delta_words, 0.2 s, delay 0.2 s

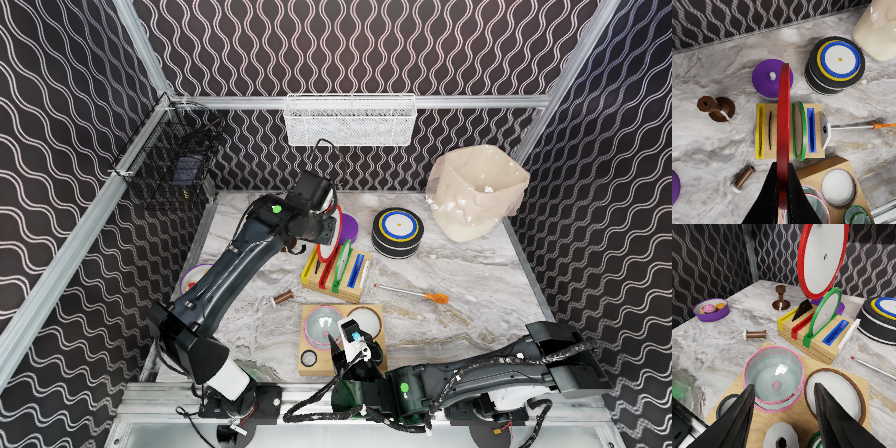R 8 700 241, -41 34 85, 90 1 43, 52. L -42 591 462, 22 82 53, 95 -5 -31, 6. Camera 870, -1 77 63, 100 1 0

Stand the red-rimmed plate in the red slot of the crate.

R right 0 tipaway 0 open 1 L right 1 down 6 tipnear 3 cw 1 tipleft 3 close 6
